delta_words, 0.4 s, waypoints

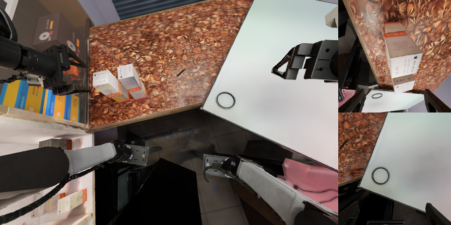R 301 253 178, 6 89 46, 99 0 -14, 93. L -302 293 215, 21 94 27, -18 -23 96, 83. Camera 567, -7 95 29, 100 7 0

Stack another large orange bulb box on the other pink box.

done
